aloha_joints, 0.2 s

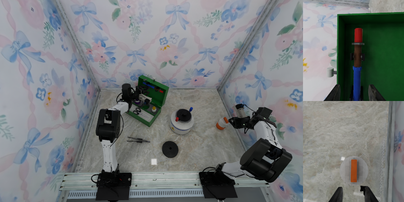R joints -40 85 61 -39 -28 -42, 320 -463 155, 61 10 -78, 17 -99 0, 32. L joints -8 122 83 27 48 95, 550 105 208, 55 -83 -13, -13 7 -99, 42. Camera -94 95 902, 61 -2 -79, -1 -100 1
[-0.137, 2.134, 1.449, 0.480, 0.840, 1.663, 0.45, -0.690, 1.479, 1.070, -0.680, -0.489, -0.731, 0.34]

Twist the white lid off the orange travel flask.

[-0.137, 2.134, 1.449, 0.480, 0.840, 1.662, 0.46, -0.671, 1.500, 1.051, -0.592, -0.467, -0.691, 0.35]
